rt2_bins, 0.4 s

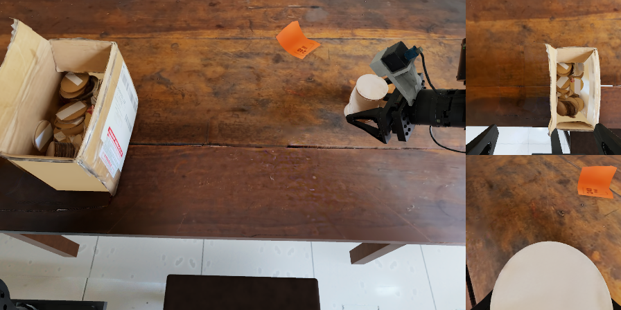R 379 -202 27, 45 70 -56, 84 -54 -1, 73. L 279 357 313, 46 1 -89, 1 -100 -1, 94. Camera 19 18 503, 47 2 -88, 3 -100 -1

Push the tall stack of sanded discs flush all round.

0 129 128 129 127 127 128 97 128 128 128 128 128 128 0
